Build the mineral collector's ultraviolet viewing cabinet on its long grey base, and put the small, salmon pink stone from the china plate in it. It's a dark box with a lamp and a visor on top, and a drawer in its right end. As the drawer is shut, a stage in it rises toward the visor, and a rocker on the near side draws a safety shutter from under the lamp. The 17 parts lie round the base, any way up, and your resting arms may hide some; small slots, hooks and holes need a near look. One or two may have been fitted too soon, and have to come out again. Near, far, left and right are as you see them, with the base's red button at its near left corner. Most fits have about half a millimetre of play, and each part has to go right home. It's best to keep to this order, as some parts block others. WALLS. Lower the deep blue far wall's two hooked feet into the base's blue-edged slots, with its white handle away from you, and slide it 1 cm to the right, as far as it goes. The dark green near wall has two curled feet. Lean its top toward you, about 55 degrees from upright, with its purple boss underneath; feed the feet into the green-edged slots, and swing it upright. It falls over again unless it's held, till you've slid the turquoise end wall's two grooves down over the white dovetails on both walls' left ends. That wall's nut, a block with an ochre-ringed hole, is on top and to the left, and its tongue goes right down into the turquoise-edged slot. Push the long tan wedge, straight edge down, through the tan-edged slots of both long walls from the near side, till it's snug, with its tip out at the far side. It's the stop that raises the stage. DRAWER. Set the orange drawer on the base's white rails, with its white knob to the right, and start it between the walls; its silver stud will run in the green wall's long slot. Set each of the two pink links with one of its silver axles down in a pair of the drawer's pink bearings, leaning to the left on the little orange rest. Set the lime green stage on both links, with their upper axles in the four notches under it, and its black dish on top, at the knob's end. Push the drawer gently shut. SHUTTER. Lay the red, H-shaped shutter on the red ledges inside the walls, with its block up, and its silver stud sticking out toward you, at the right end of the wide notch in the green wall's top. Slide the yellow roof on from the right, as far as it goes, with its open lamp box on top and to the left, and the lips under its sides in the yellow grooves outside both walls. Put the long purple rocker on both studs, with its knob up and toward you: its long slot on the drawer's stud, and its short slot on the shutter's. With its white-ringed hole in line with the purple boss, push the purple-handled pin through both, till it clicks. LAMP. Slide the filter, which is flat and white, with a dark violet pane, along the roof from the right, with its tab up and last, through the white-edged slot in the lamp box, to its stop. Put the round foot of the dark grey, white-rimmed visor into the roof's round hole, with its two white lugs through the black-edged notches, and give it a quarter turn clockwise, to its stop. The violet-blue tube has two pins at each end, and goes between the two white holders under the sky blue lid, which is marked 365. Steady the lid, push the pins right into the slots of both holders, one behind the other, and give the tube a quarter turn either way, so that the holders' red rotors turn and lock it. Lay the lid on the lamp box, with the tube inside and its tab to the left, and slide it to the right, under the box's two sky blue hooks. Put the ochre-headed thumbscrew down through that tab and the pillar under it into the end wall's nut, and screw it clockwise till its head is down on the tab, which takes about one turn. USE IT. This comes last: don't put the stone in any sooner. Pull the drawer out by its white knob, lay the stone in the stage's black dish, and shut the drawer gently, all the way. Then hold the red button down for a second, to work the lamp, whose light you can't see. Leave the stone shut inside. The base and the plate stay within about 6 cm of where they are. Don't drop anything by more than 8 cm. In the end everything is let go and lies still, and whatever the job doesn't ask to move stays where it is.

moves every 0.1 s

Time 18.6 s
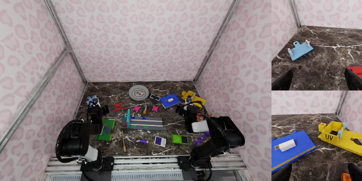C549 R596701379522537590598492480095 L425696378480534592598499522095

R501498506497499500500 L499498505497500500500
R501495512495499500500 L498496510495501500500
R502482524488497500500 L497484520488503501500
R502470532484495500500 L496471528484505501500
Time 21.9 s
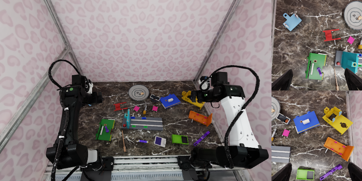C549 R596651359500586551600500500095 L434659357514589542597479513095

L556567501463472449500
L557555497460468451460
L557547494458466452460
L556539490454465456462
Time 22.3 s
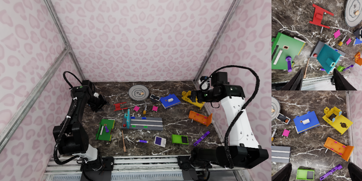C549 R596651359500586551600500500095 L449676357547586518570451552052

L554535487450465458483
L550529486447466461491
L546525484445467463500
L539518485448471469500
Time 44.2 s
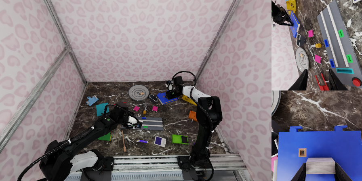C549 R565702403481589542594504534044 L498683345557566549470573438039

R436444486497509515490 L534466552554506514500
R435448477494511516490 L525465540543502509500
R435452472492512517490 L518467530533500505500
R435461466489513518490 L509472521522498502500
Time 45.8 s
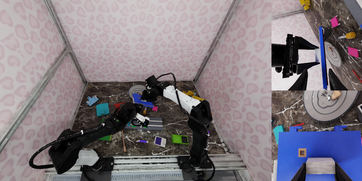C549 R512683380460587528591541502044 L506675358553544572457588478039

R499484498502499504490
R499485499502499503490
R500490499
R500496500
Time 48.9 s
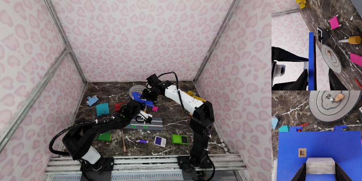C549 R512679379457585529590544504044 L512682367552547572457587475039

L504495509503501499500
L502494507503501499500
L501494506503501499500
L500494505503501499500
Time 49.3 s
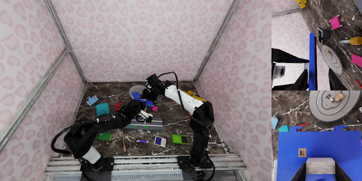C549 R512679379457585529590544504044 L513683368552546572457587475039

L500494505503501499500
L500495505503501499500
L500495505503501499500
L500496503
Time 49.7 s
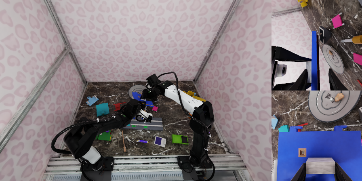C549 R512679379457586529590543504044 L512682369552545573458588477039

L501498501
hold
hold
hold
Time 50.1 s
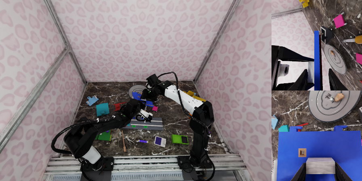C549 R512679379457586529590543504044 L513681369553543573458588478039

hold
L499502500
L499502500
L499502500
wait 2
L499501499499500500460
L499501499499500500460
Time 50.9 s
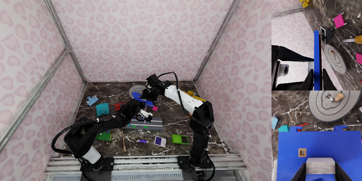C549 R512679380457586529590543504044 L513681369553544573458588478015

L499501499499500500482
L500500499499500500488
L500500499499500500488
L500500499499500500488
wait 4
L500500500500500500514
L500500500500500500512
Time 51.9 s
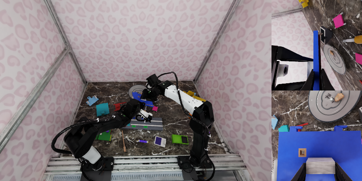C549 R512679379457586529590543504044 L513681369553544572458588478019

L500500500500500500510
hold
L500497501
L500497501
L499496497
L498494493501501500500
L496493491
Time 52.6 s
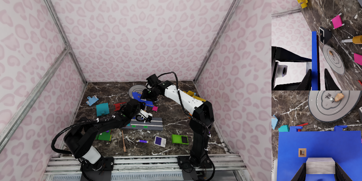C549 R512679379457586529590543504044 L512681368553545572457588477024

L494492489
L494495488
L494501488
L493505488
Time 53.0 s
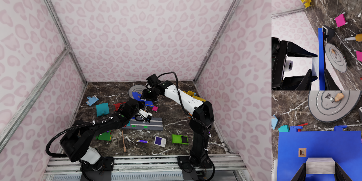C549 R512679379457586529590543504044 L511678367554543573459589479024

L493505487
L493504488
L495504490499500501513
L496505493499500502513
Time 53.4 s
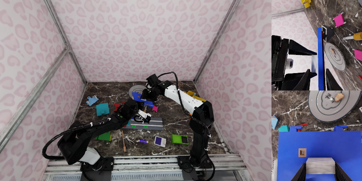C549 R512679379457586529590543504044 L510677366554543573459588479033

L497506494499500502508
L497506494
L497505494
L498504495
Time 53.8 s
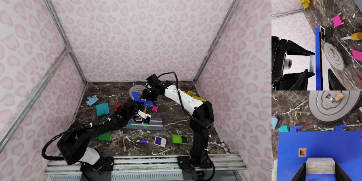C549 R512679379457586529590543504044 L509678365554544572458588478037

L499503497
hold
hold
hold
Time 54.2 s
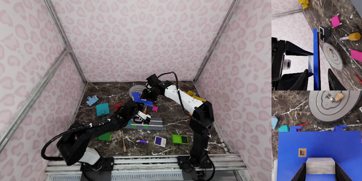C549 R512679379457586529590543504044 L509679364553545572457587477037

hold
hold
hold
hold
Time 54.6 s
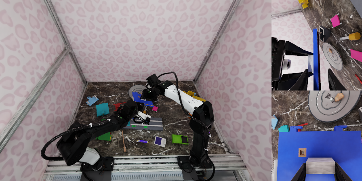C549 R512679379457586529590543504044 L509679364553545572457587477037

hold
hold
hold
hold
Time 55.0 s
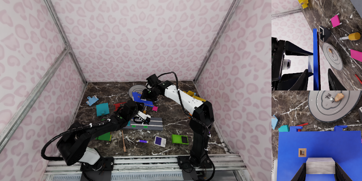C549 R512679379457586529590543504044 L509679364553545572457587477037

hold
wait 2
L502500501
L504501502
L506501503
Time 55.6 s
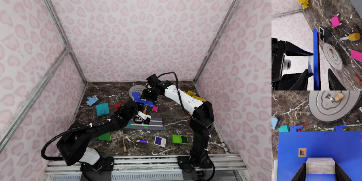C549 R512679379457586529590543504044 L509679364553545572457587478037

L508502505500501499500
L508503507
L509503507
L509500507
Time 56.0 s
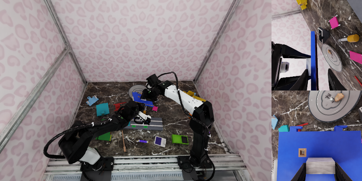C549 R512679379457586529590543504044 L510681364553546571456587477037

L509497507
L508495507
L507493506
L507493506
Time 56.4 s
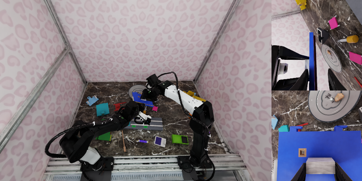C549 R512679379457586529590543504044 L510682364553546571456587477037

L507493506
L507493506
L506494505
L503497502
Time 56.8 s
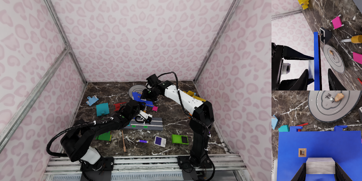C549 R512679379457586529590543504044 L512680366554544572457588478037

hold
hold
hold
L501502502
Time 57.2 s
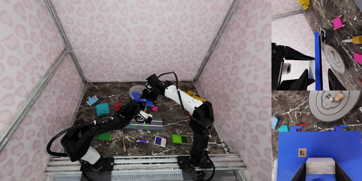C549 R512679380457586529590543504044 L512680366554544572457588478037

L501503505
L502503507
L503502507
L502500505
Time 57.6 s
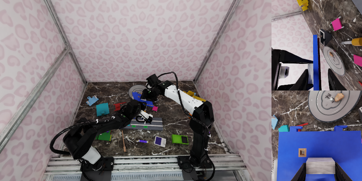C549 R512679380457586529590543504044 L514681367555545571457587478037

L500498503
L499498502
L499498502
L498498502
L498498502
L498499502
L499499502
L498499502
L499499501
hold
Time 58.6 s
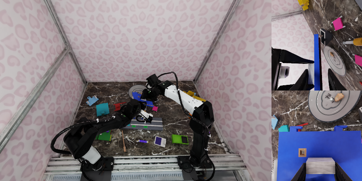C549 R512679380457586529590543504044 L514681367555544571457588478037

hold
hold
L500500500500499500462
L500500500500499500462
L500500500500499500483
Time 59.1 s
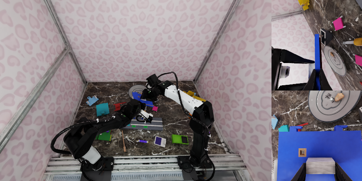C549 R512679379457586529590543504044 L514681367555544571458588478009

L499500500500499500492
L499500500500499500492
L500500500500499500492
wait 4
R500500500500500500518
R500500500500500500518
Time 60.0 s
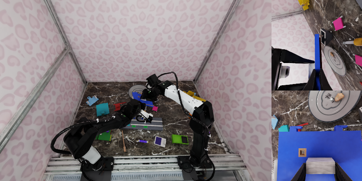C549 R512679379457586529590543504044 L514681367555544571458588478009

R500500500500500500516
hold
R501501498
R501501498
R506495497
R511488496499501500500
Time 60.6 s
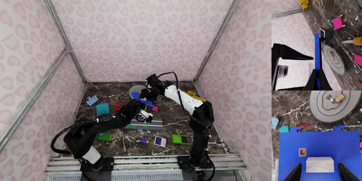C549 R512679380457585530590544504060 L513681368553544572458588477009

R515478492
R519467489
R516463489
R513466490
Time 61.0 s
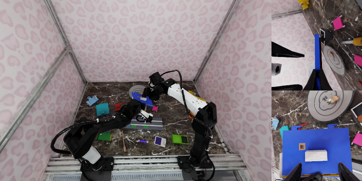C549 R516673379458586530590544502060 L513681368554545572458588477009

R508478491
R504489492
R502493494
R501492495
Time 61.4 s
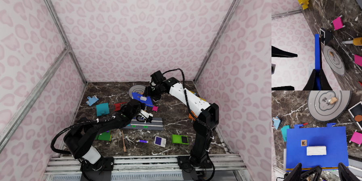C549 R518671378458586530590543502060 L513681368554545572458588477009

R501492496
R500491497
R500492497
R500493498
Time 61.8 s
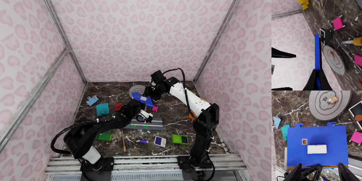C549 R518670377458586529590543503060 L513681368554545572458588477009

R501495498
R501497499
hold
hold
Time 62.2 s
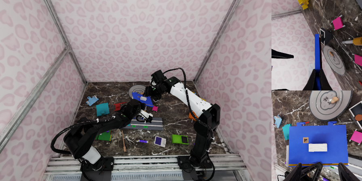C549 R518669376457585529590544504060 L513681368554545572458588477009

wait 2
L501497503495501499491
L503494505490501498491
R504496505 L503485505475502495491
R508492509 L500481503461501493491
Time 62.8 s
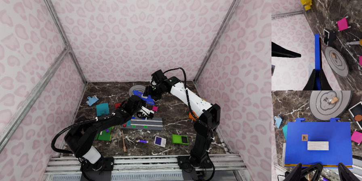C549 R518669377457585529590544504060 L515677370556546569459588474009

R514487514 L491485490447500491491
R517488516 L483497474437499490491
R513498513496499498500 L477527457428497490491
R509510509494498496500 L476549449423496490491
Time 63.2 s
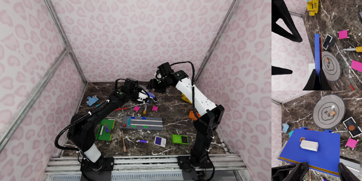C549 R524656383455582536588547504060 L512664374563563545475572435009

R503522502492497496500 L478560446424493489491
R500525499492498496500 L481556448427491488491
R505522496494497497500 L487543454440491488491
R511520496495496498500 L492534461451492488491
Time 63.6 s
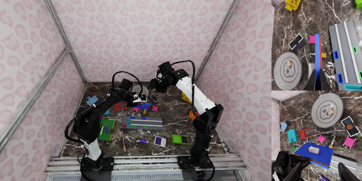C549 R526658383455583533589546505060 L506680367567574512489525404009

R530520487497492499500 L496525468465496491491
R548516478500489501500 L498523471474498494491
R558509465505486504500 L499517475481500496491
R556503460510483508500 L498512477485500497491
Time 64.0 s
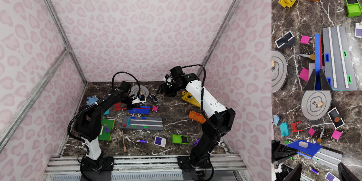C549 R541663377455585527589545507060 L505685364570572503493511401009

R547509453513480509500 L499508481487500497491
R540517450515479510500 L499507482488501497491
R531527446517479510500 L498507482488501498491
R526530443520479511500 L498507482489501498491
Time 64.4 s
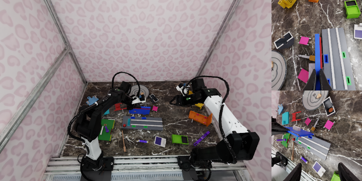C549 R561668357443576532582551525060 L506685363571570501493509401009

R516531446523481510500 L497507483489500499491
R510531450525482510500 L497506486491500500491
R501529460524484508500 L498502492494500500491
R497526467522486507500 L499500496
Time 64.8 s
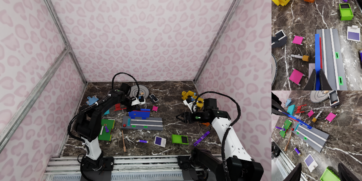C549 R568678340435564540575548545060 L505686359571570495493500400009

R494519479517489506500
R493514486512491506500
R493508494507493505500
R494506496503495504500
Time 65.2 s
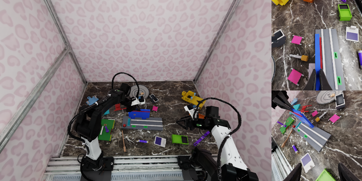C549 R567681336431557544571543556060 L505686359571570495493499400009

R494504497500497504500
R495505497499498504500
R495506497498498504500
R495507497497498504500
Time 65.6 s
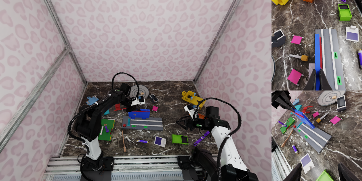C549 R567681335430556545570542558060 L505687359571570494493499400009

R496506497497499504500
R498504498498499503500
R499502499
hold
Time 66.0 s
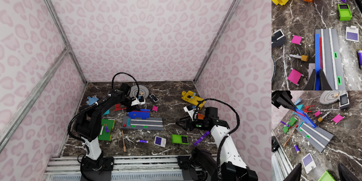C549 R566682335428555543568545558060 L505687359571570494493499400009

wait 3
L500502501
L499504501
L499504501
L499504501
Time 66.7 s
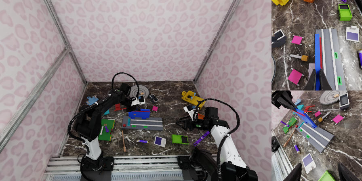C549 R566682335428554543568545558060 L505686359572570495493499400009

L499504500
L499504500
L499504500
L499504500
L499504499
L499503499
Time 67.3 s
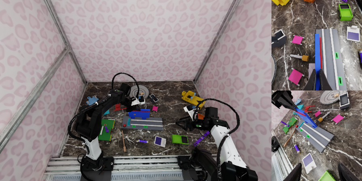C549 R566682335428554543568545558060 L505687359572570495493500400009

L499502499
hold
hold
L500501499
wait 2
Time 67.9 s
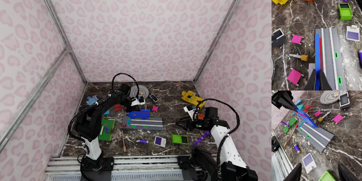C549 R566682335428554542568545558060 L505688359572570495493499400009

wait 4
L499499501
hold
hold
L500501501
L501502501
L500503501
L500503501
L500504499
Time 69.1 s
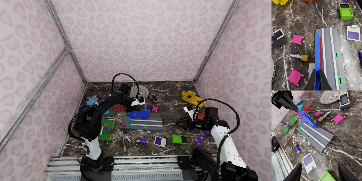C549 R566682335428554542568545558060 L505688359572570495493500400009

L499504499
L499504499
L499503499
L500503500
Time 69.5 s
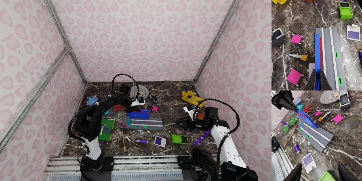C549 R566682335428554542568545558060 L505689359572570495493500400009

L500503500
L500503500
L500504501
L500506500
L500508500
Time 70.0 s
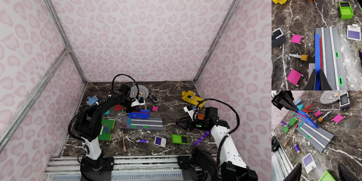C549 R566682335428554542568545558060 L505689359572570495493500400009

L499510500
L499510500499500502491
L499508500
L499505500
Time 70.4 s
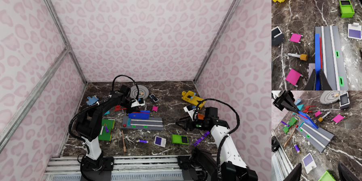C549 R566682335428554542568545558060 L505691359571570495493500400009

L499504499
L499504499
L499504499
L499504499
L499504499
L499504499
L499504500
L499504500
L499504500
L499503500
L499503499
L499502500
L499501501500500500491
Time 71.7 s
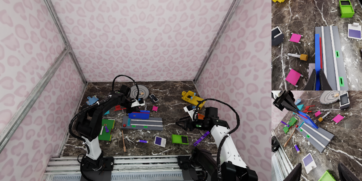C549 R566682335428554542568545558060 L505691359571570495493500400009

L499501501500500500515
L499501500500500500515
L499501500500500500513
hold
